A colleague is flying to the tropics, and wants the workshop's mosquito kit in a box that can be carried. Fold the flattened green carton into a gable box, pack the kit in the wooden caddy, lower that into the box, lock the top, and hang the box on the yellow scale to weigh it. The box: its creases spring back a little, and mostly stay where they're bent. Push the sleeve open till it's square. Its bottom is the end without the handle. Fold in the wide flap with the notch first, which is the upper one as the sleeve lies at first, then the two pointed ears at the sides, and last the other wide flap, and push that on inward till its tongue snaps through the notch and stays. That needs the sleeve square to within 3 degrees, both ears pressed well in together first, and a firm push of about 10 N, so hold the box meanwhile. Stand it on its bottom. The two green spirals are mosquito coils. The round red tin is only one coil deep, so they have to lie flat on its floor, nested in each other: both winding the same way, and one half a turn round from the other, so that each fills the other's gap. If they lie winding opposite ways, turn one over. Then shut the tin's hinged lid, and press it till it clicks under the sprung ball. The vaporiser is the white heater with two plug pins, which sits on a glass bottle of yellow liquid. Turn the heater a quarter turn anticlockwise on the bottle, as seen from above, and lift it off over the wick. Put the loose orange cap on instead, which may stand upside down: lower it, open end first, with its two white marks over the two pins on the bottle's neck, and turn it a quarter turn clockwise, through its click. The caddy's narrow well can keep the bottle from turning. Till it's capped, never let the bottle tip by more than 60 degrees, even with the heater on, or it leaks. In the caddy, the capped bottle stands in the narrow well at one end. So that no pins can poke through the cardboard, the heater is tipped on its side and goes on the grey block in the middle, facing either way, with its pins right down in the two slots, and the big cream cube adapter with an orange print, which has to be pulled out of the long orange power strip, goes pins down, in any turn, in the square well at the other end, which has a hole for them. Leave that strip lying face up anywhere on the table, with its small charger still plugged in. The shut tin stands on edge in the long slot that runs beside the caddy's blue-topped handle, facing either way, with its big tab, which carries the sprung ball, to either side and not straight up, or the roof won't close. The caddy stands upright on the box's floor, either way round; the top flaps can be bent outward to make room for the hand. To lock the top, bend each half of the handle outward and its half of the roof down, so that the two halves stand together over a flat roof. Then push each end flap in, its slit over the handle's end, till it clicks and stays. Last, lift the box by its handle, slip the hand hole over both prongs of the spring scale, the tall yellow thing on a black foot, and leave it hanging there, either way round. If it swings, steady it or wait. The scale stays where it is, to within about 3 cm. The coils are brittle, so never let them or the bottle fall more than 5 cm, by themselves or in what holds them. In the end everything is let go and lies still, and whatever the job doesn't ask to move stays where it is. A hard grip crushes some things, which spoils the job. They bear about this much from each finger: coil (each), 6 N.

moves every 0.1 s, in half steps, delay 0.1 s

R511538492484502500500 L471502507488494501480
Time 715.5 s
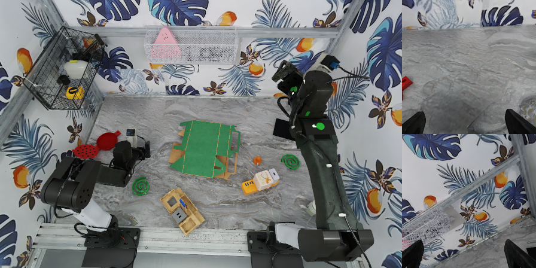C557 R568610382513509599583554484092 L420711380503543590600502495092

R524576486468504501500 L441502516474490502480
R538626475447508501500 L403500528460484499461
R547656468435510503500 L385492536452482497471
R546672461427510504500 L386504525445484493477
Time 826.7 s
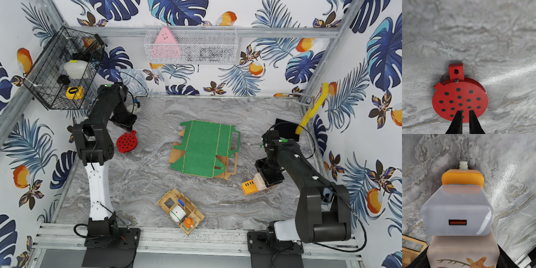C557 R560710331501600499532499405058 L407711394503600498594497466009

R498462499500500500488 L601416423557460424523
R498424499502498501488 L609416450567458413516
R470402502519488515490 L612420465566464404524
R443394508539478528490 L616420462560472396516
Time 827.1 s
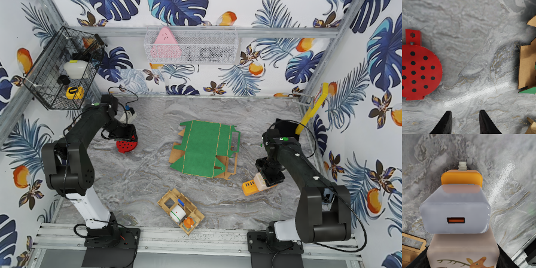C557 R560706331501600498533498406058 L420701373531593520594472481036

R416410505554468543490 L617412447553488390524
R398426504559462550490 L619400435547502387516
R390446507559456555490 L618386420540522388520
R387448516563452556490 L616380406536538390512
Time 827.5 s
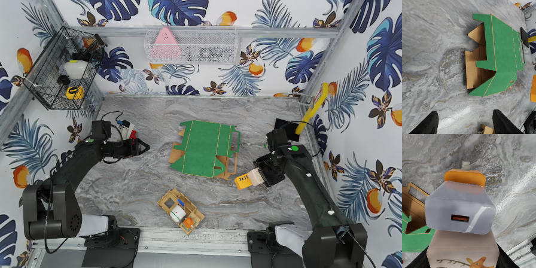C557 R551695329484597520542525413058 L436694359566563541573434483066

R383438528569448558490 L613378388528558402511
R379426535575446559490 L609380370522574412505
R376416536580442559490 L605382368519584431500
R375406535581440560490 L597394366517586443500
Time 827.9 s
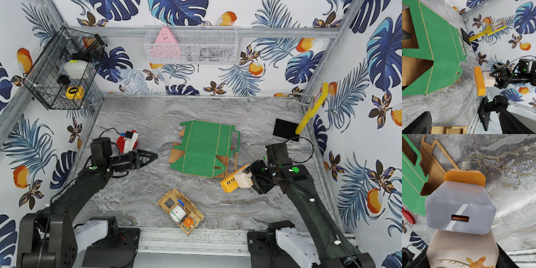C557 R537694328458584534550553431058 L453682342593521529530411466079

R373398529584436559490 L585418405517562464500
R372390527589434559490 L578442440517540477500
R373382520590432560490 L553460465514522487500
R376374515595430560490 L522470489514508491500
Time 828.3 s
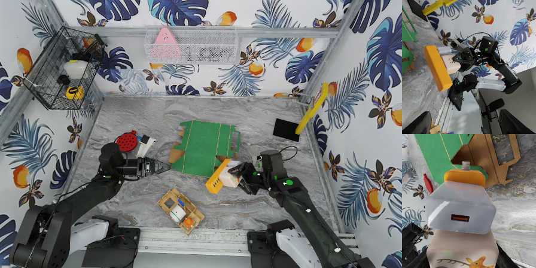C557 R523693328432563538549577460058 L468673328600503499502409459079

R379366510597430561490 L504480502510500494500
R381362502599428560490 L501488503509498496500
R386360493600428559490 L501492503508498498500
R391354487604428560490 L501496503508498498500
